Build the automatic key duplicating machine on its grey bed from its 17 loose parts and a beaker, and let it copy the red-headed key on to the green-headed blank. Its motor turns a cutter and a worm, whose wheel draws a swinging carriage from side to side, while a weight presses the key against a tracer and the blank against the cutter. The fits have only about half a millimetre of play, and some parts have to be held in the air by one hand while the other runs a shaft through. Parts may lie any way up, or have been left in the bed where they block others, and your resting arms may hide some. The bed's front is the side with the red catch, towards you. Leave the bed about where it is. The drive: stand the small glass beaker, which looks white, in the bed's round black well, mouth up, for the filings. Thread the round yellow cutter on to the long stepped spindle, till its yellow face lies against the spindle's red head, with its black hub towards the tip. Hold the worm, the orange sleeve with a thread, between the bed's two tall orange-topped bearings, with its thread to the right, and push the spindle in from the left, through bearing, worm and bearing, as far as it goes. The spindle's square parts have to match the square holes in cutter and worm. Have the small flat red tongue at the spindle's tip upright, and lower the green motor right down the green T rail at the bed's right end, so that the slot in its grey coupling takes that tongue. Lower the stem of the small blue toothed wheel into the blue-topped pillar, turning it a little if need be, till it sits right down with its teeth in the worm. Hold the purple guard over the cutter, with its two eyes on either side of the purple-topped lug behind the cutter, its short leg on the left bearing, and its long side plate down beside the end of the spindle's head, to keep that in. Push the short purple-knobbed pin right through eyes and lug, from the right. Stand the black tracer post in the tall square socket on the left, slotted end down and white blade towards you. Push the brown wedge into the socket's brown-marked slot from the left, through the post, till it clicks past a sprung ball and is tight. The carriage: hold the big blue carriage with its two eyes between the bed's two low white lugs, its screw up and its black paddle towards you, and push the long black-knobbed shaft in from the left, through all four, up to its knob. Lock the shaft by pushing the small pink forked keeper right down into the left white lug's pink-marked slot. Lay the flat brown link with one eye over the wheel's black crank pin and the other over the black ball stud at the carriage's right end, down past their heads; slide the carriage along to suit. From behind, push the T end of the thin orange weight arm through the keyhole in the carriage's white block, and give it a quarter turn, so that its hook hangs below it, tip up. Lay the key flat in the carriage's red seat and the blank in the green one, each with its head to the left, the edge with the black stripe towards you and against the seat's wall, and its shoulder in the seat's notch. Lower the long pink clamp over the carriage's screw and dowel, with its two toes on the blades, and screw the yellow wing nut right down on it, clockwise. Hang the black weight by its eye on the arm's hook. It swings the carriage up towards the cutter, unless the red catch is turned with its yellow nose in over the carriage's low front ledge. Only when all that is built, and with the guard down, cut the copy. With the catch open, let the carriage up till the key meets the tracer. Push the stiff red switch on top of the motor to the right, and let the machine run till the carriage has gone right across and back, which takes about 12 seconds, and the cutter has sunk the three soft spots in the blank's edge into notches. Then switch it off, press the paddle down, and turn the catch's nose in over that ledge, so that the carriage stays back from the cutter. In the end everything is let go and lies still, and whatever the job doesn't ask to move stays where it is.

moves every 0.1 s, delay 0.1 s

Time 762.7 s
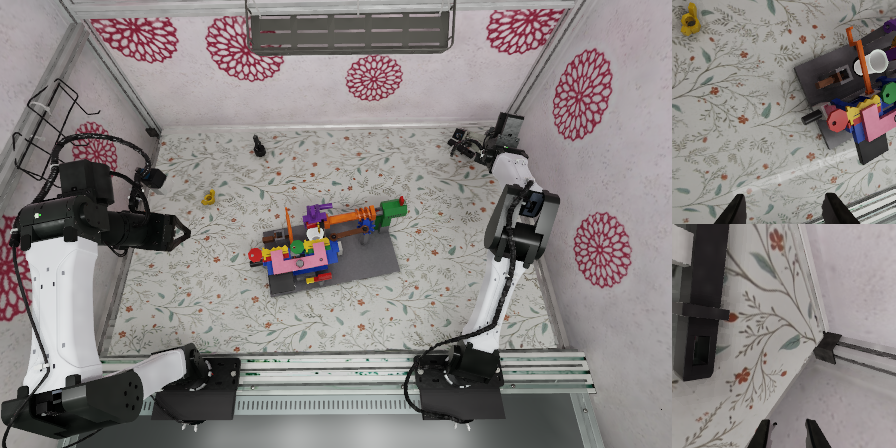C564 R612710419524566572532425558017 L418661323529589536595478479044

R499509499
R499509498
R500509498
R490498497496501508500
R479488497495503516500
R476474501497504519505
R477461506500504519505
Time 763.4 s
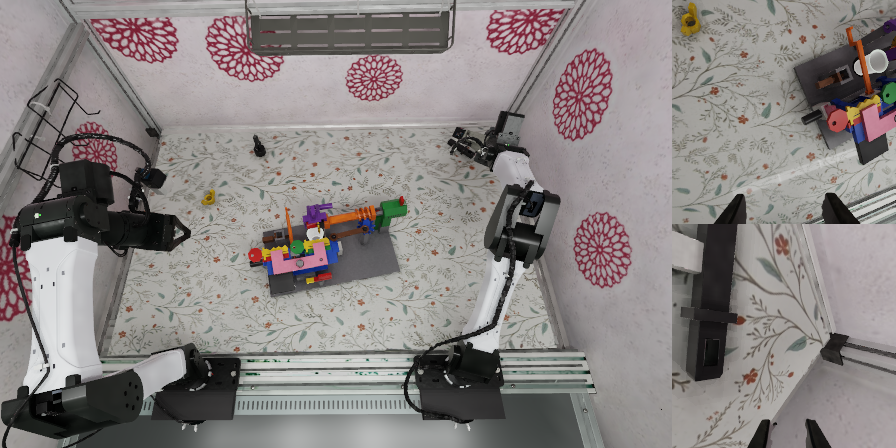C564 R611709419521569570537429559018 L418661323529589536595478479044

R482468505501503515500
R488479501499502512500
R491493496497502510500
R492497495497502509500
R491497498500503513500
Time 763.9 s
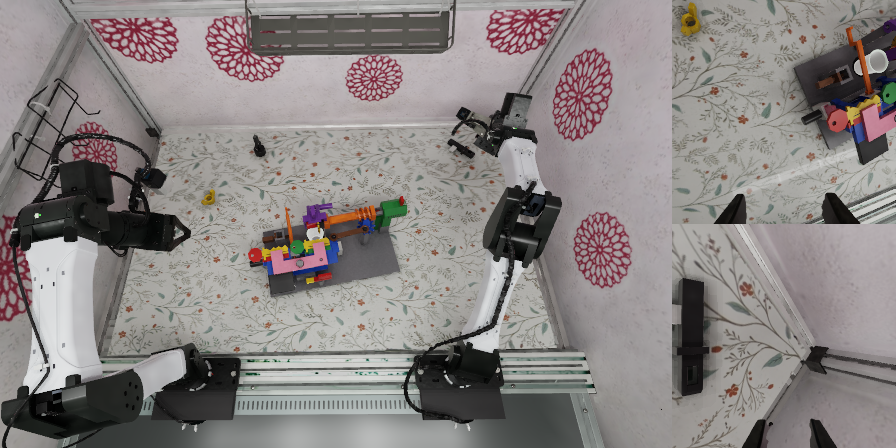C564 R607698421514569571548433556021 L418661323529589536595478479044

R489494501502504518500
R477501500504505523507
R466508497504505526507
R471508496503504520500
R467500494502503518500
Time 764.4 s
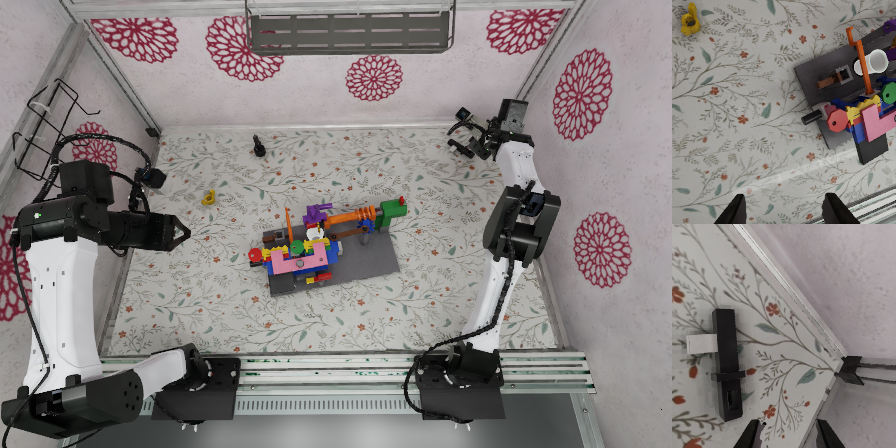C564 R601706419503572569564445554028 L418661323529589536595478479044

R463484499505502516500
R459485496504502517500
R461486494502501516500
R465485494501500516500
R478480497502500513500
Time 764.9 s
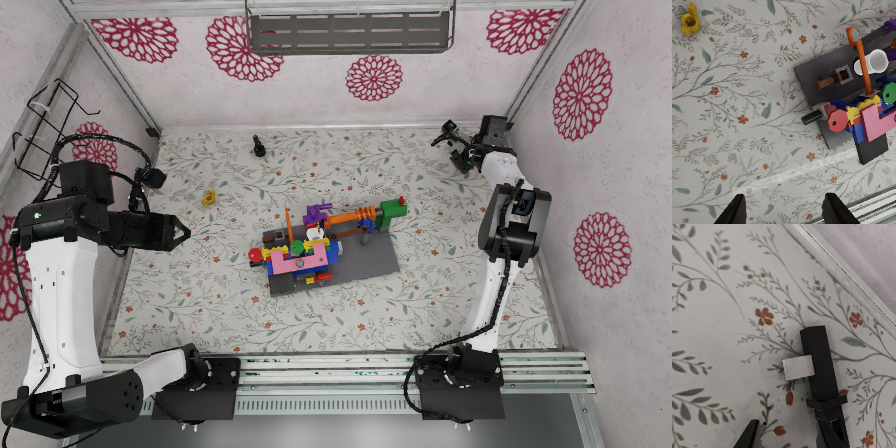C564 R589716415491575565574462555028 L418661323529589536595478479044

R488476499503501510500
R493474500503500508500
R494476500502500508500
R491479496500498509500
R488483492498496510500
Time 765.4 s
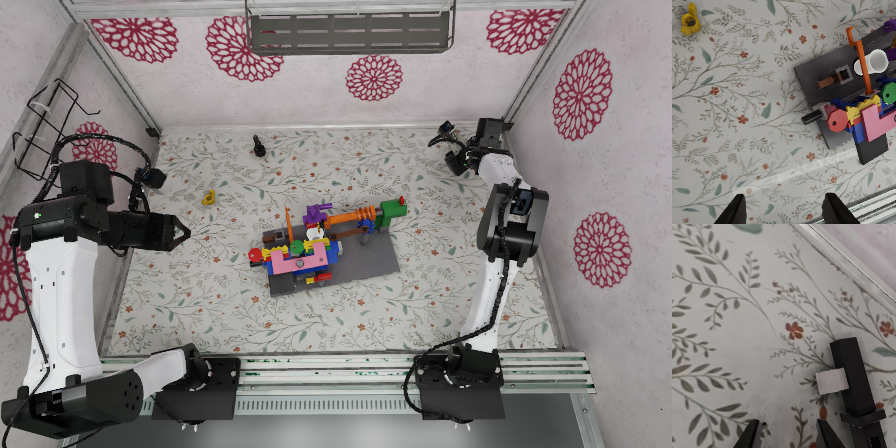C564 R585717414484575564578470555028 L418661323529589536595478479044

R505482494498495509500
R520481498498495508500
R524480501500496506500
R525489500500496504500
R515500494497495504500
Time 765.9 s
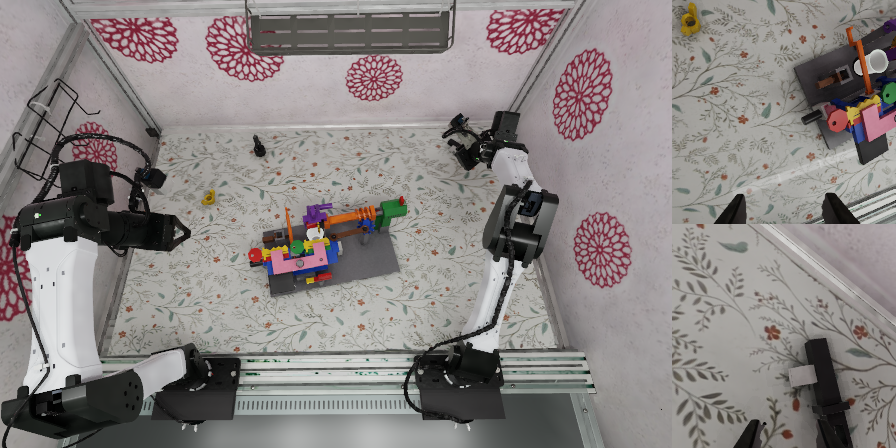C564 R591711415477572565578474557028 L418661323529589536595478479044

R511503495497495503500
R508500496498495503500
R504496497498496503500
R507496498499497502500
R508497497
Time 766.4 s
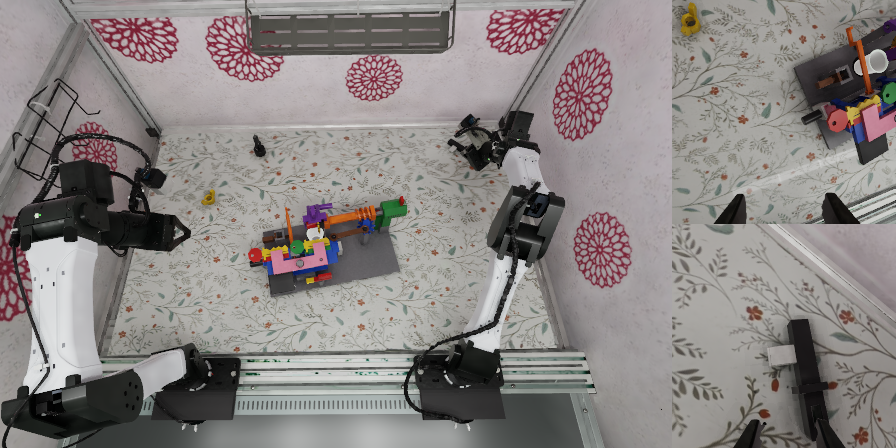C564 R596712415474573564577476559028 L418661323529589536595478479044

R507500496
R507501497499499502500
R507501497
R505499498
R503499499
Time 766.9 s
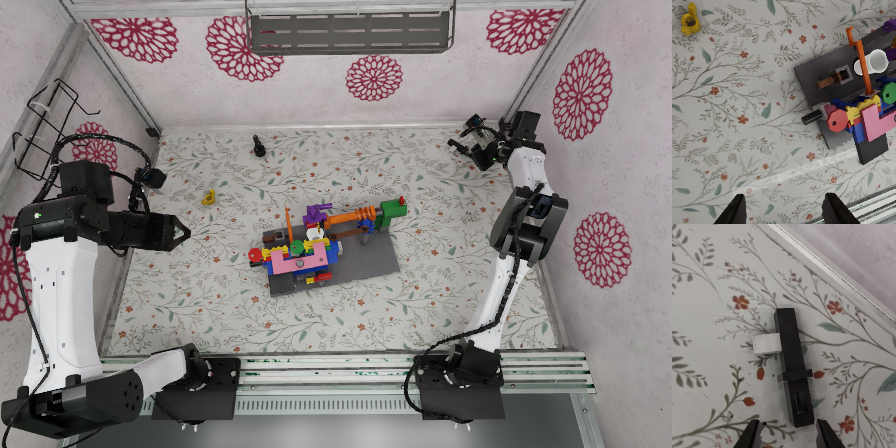C564 R599712415475573564577476559028 L418661323529589536595478479044

R501498499
R499498498
R499497498
R499497498
R499497498
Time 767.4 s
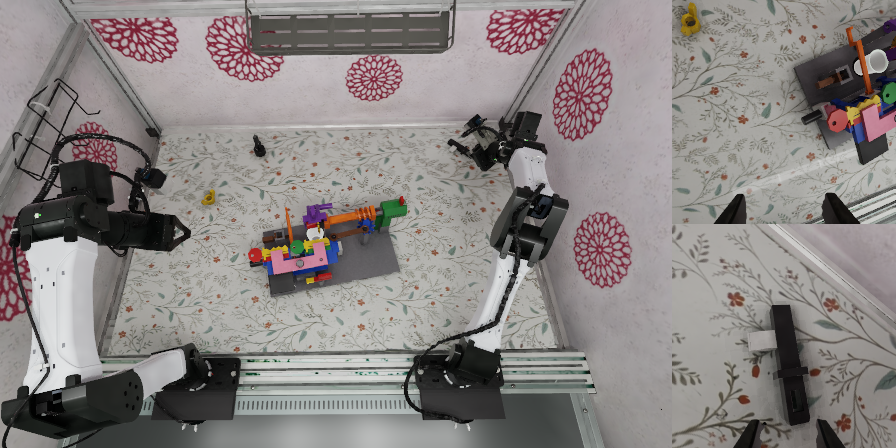C564 R600712415475573564577475559028 L418661323529589536595478479044

R499498497
R499500497
R499501498
hold
hold
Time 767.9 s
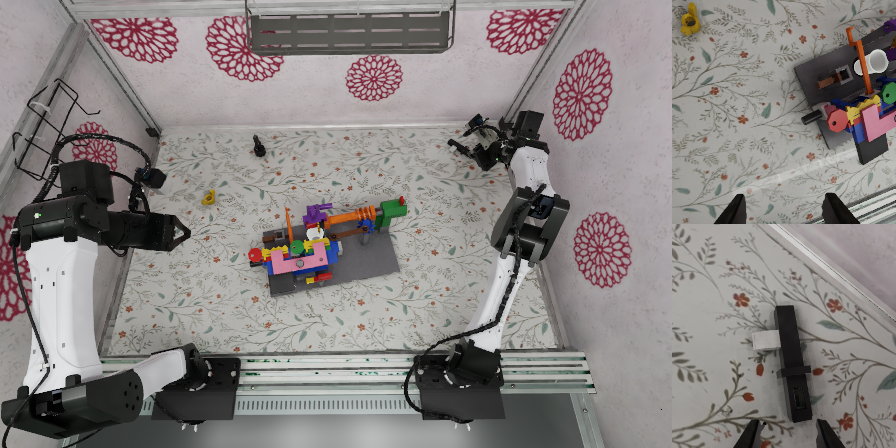C564 R600712414472573563577477560028 L418661322529589536595478479044

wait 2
R499498501499503500500
R497496501498506500500
R498497499495511500500
R501498496493517499500
R502500494492520499500
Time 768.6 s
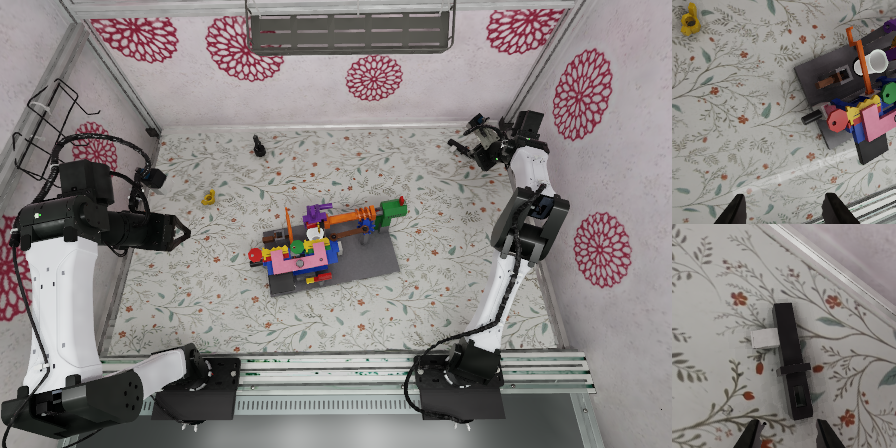C564 R601712414474574562580479557028 L418661322529589536595478479044

R502500492492521499500
R502492493495518499500
R503483496498516498500
R503477499500513497500
R502473502502512496500
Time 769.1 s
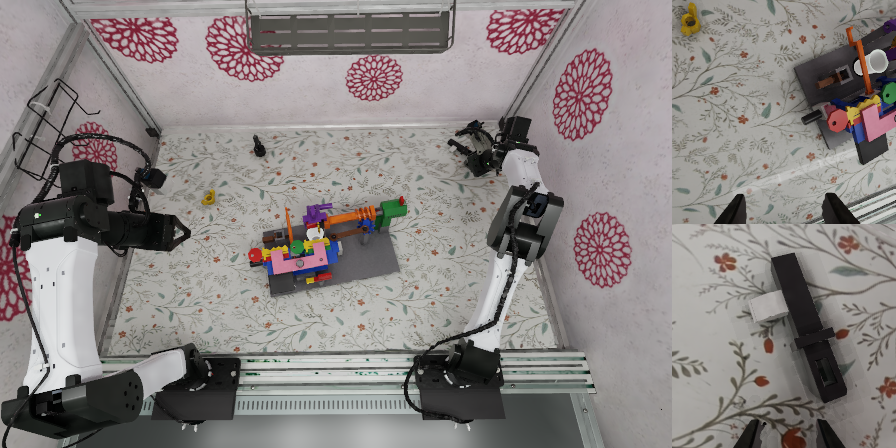C564 R600720411483581556589488544028 L418661322529589536595478479044

R501474502502511496500
R501475501502510497500
R501476501503510497500
R502477500502510497500
R501476500503510497500
